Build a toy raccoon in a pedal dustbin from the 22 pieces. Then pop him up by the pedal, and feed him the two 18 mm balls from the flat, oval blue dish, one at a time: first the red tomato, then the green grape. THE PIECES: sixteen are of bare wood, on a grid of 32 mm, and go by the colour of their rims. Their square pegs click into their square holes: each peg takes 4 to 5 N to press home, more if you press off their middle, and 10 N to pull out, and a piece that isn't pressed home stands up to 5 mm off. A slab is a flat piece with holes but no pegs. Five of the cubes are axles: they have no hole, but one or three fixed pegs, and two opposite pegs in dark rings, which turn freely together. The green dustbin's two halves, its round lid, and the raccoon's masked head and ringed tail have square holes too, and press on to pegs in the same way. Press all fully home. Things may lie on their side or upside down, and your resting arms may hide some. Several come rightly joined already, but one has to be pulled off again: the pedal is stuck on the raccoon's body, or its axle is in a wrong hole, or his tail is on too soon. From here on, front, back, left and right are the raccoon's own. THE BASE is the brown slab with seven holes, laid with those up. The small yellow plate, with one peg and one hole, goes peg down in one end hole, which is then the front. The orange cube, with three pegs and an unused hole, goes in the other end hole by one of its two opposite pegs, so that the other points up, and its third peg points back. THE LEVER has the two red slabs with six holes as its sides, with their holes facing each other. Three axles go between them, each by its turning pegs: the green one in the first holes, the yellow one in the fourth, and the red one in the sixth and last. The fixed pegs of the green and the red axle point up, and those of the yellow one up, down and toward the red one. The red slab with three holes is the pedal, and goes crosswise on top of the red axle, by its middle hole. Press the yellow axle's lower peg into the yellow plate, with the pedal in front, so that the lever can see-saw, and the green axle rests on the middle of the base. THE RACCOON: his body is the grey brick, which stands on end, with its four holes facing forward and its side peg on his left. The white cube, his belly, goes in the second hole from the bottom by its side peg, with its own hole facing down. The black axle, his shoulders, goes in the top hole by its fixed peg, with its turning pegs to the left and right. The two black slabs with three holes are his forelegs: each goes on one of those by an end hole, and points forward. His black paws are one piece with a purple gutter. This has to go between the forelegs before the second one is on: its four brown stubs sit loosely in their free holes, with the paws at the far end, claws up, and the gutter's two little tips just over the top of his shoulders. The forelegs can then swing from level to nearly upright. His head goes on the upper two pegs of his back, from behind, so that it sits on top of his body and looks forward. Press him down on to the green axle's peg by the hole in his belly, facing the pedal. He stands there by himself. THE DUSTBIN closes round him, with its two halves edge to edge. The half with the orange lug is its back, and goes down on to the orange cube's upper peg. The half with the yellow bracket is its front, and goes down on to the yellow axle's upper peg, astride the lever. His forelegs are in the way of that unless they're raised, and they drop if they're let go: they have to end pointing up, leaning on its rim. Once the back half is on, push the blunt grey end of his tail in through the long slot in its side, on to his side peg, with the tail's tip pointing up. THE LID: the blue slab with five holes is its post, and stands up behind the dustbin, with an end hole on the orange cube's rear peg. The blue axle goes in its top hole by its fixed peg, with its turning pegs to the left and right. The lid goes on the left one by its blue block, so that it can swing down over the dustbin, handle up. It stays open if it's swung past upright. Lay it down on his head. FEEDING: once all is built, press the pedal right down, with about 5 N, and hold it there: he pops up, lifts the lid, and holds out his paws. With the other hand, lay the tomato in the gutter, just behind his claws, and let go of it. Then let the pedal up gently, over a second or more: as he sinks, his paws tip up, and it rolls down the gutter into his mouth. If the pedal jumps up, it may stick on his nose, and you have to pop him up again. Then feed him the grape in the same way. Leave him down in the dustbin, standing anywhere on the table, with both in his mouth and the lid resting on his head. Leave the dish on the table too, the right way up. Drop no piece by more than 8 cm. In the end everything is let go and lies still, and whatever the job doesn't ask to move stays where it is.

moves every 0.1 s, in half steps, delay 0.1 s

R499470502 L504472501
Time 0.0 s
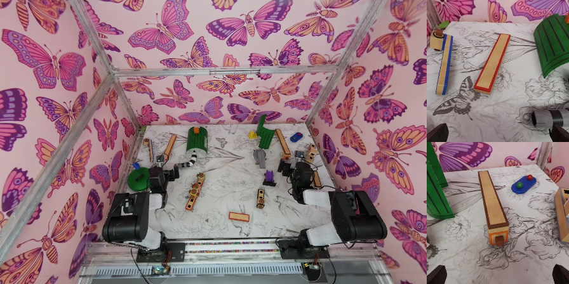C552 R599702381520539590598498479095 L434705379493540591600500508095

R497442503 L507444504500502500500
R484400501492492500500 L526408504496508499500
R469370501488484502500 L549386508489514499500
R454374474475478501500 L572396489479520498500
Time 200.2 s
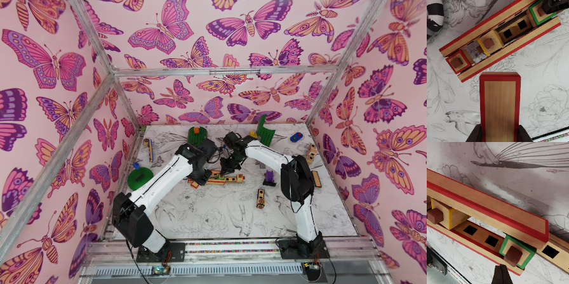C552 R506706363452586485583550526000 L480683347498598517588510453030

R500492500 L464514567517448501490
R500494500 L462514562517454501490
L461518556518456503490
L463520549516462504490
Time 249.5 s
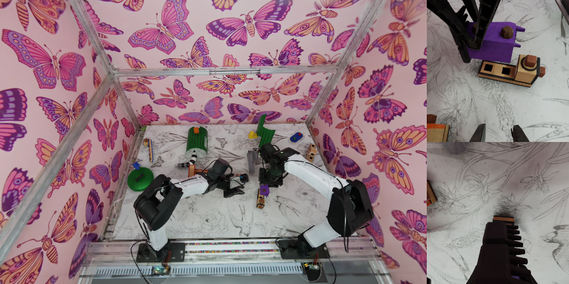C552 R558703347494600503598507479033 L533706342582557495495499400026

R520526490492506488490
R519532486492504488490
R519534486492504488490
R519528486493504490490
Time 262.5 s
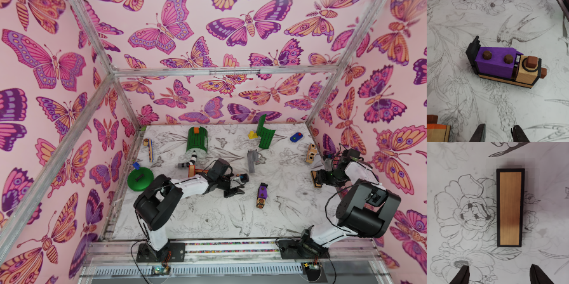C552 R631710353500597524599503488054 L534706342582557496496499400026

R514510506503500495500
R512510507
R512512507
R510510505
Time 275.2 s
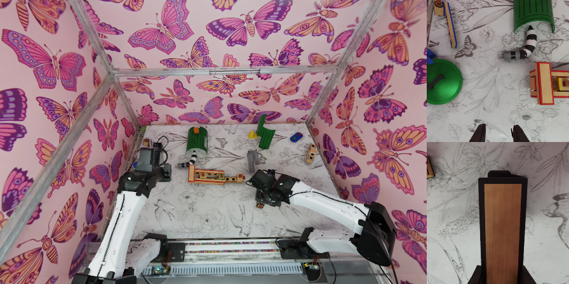C552 R554703331504596528597503475031 L444666351497578563600501503026

L487424533543458495500
L488420531546458492500
L494422529546460486500
L500424527547460483500
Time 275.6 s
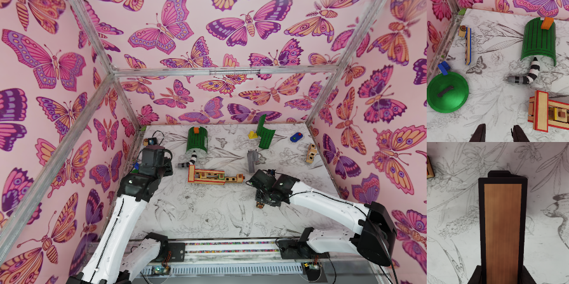C552 R554703331504596528597503475031 L443656354486565574598498520026

L528446531541468477500
L555468536536476472500
L552486532527482477500
L554510527515488481500
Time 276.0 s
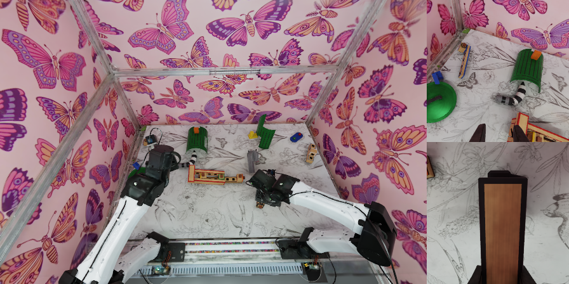C552 R554703331504596528597503475031 L449649357483552583594483529026

L561530521507494483500
L572544518504500484500
L577554512502502487500
L578556510500502487500
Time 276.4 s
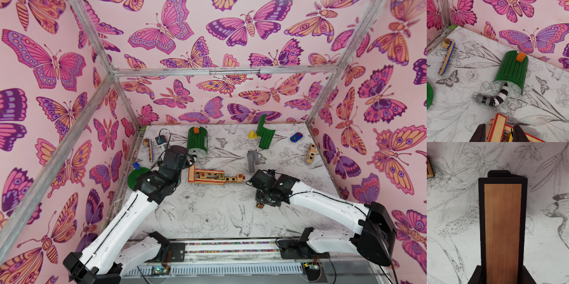C552 R554703331504596528597503475031 L458651360487551585592475529026

L577556506500502487500
L577554499500504487500
L575556494499504490500
L576556489499504490500
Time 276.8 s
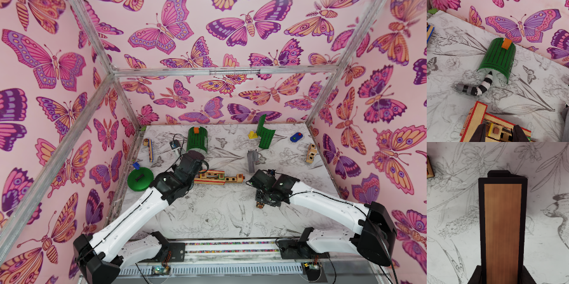C552 R554703331504596528597503475031 L473659360495552585592469525026

L575558485499504490500
L573562480499504490500
L570562476500504492500
L567560471500504492500
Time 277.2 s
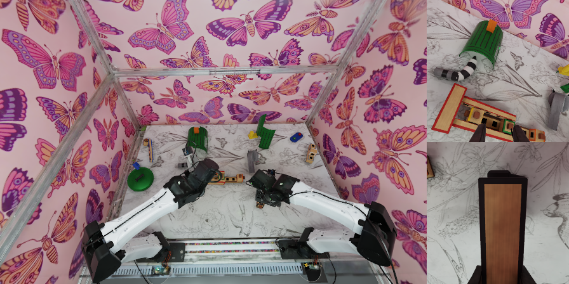C552 R554703331504596528597503475031 L485666356502554584591464521026

L565560468500502492500
L562560464500502492500
L561562460500504492500
L556564458500504492500
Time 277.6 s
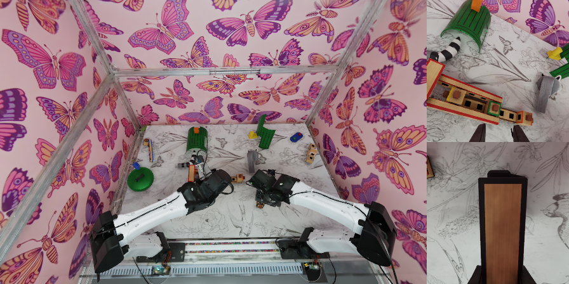C552 R554703331504596528597503475031 L495672351508554583590460517026

L553562455500504494500
L552560451500504494500
L549562447500504494500
L544562445500504494500
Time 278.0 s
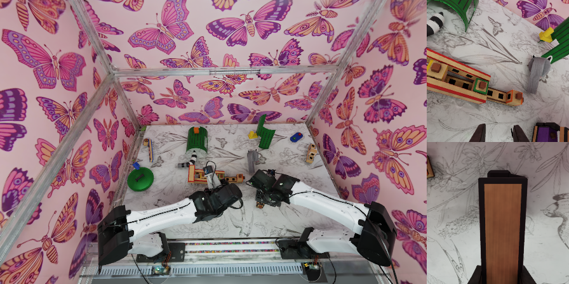C552 R554703331504596528597503475031 L507681343517555582588455512026

L541564442501504496500
L538562440501504498500
L536562441503506497500
L539560444507508504500
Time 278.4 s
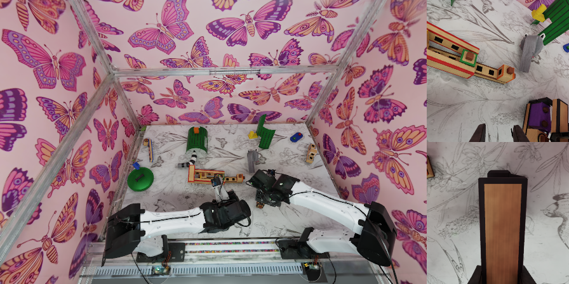C552 R554703331504596528597503475031 L516688333524555580587451508026

L542556445513512509500
L542550452516514512500
L547542461523516520500
L551536468530520529500
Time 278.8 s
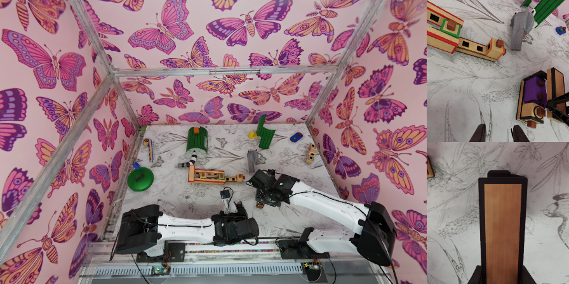C552 R554703331504596528597503475031 L524696323529553580588452499026

L556534472534522536500
L561522475536522535500
L556514479535520533500
L550516479536520535500
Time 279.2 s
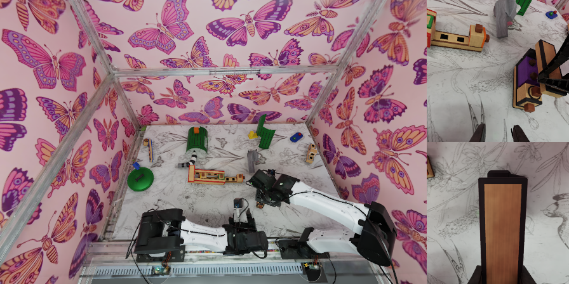C552 R554703331504596528597503475031 L534701318532547582593466484026

L540520480533518534500
L533522479531516532500
L521516485525510526500
L517512487522508523500
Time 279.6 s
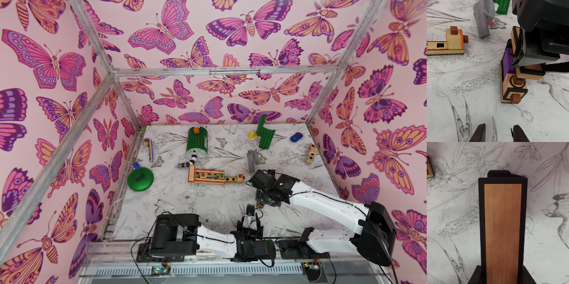C552 R554703331504596528597503475031 L541704315534541585594481472026

L513512488521506521500
L512516486518506519500
L509522487517506520500
L507520488516506518500
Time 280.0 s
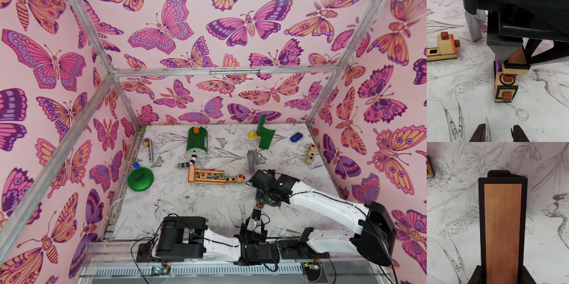C552 R554703331504596528597503475031 L544705313534538586594489467026

L507518488516506518500
L507518488515504516500
L507518488515504516500
L501516491512504513500
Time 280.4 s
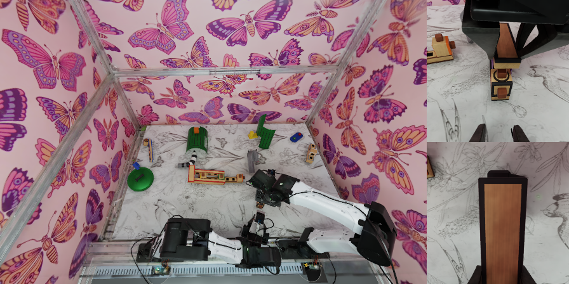C552 R554703331504596528597503475031 L546706312535535587593494465026

L498514492510502512500
L494512495507500510500
L493514496507500510500
L492514494507500510500
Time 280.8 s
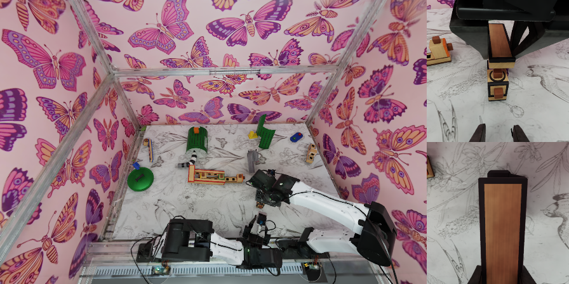C552 R554703331504596528597503475031 L547706312535534587593496464026

L490518495508500512500
L490518495508500512500
L490518495506502513500
L490518495505502511500
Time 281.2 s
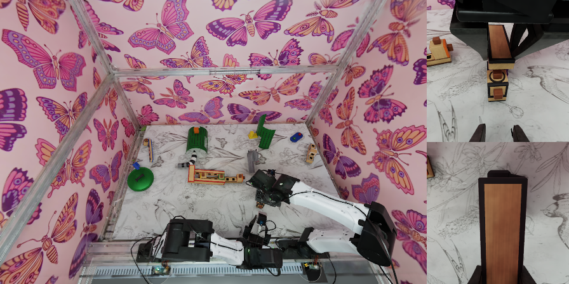C552 R554703331504596528597503475031 L547706312535534587593496464026

L490518495505502511500
L490518495505502511500
L492518494505502511500
L490518495505500511500
L491518497505500511500
L491516497505500511500
L491516499505500509500
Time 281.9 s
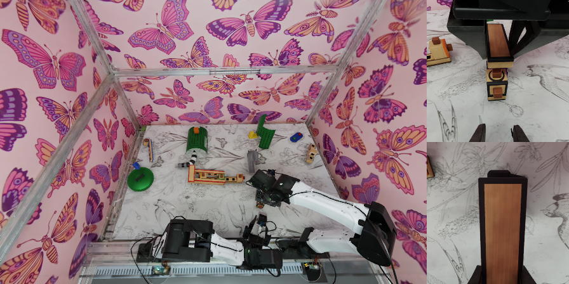C552 R554703331504596528597503475031 L547706311535534587593497463026

L491514499505500509500
L491514499505500509500
L491514499505500509500
L491514499505500509500
L491514499505500509500
L491514499504500507500
L493510498504500505500
L494506500
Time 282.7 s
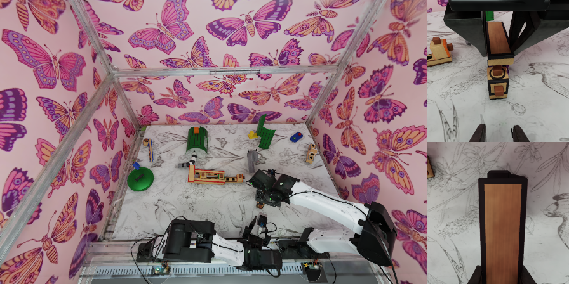C552 R554703331504596528597503475031 L547708311535533588593500463026

L494504500
L494506500
L494506500
L494506500
L494506500
L494506500
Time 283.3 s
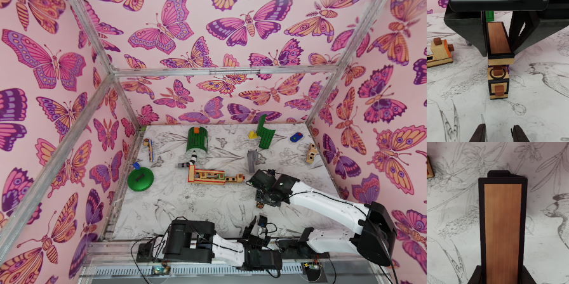C552 R554703331504596528597503475031 L547708311534533588593500463026

L496504499
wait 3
R498506499
R496510499498500499490
R494514500
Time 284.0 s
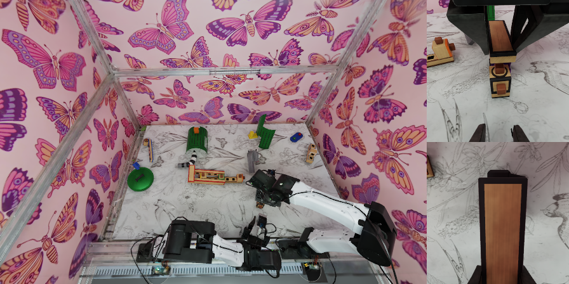C552 R554703331504596528597503476031 L546708311534533588593501463026

R492516502495502497490
R494522502494502495490
R494518502
R494510502
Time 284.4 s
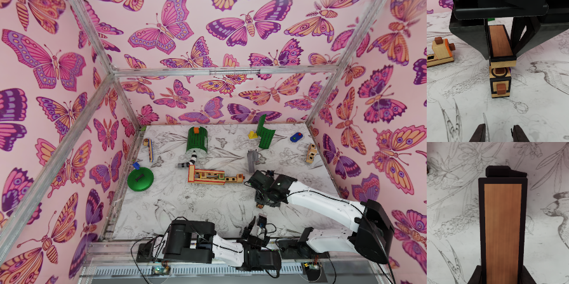C552 R554705331506596526597500476031 L546708311534533588593501463026

R494506502
R494506502
R494506502
R495506504
R495506504
R497504503
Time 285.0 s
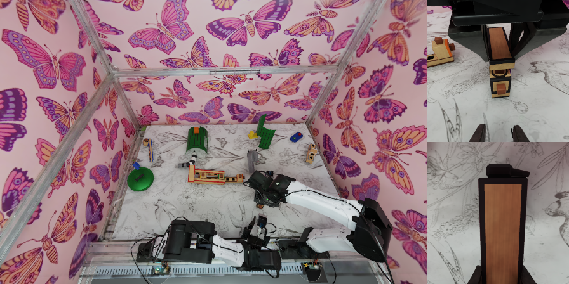C552 R554706331507596526597500475031 L546708311534533588593501463026

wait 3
R498500501
hold
R498504501
R498508501498502499490
R498512501
R499516498495502497490
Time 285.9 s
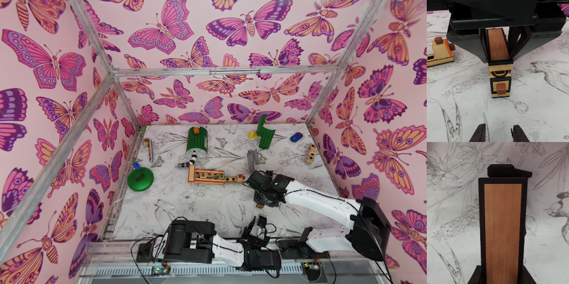C552 R553707331507596526597500475031 L546708311534533588593501463026

R499514498495502497490
R501516498494502495490
R501512498
R499506498
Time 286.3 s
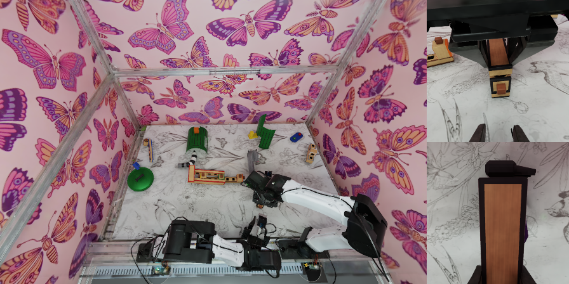C552 R553709331509597524597497474031 L546708311534533588593501463026

R501504498
R501504498
R501504498
R501504498
R501504498
R501504498
R501504498
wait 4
R505506494
R508512491496500499490
R510518486492500500490
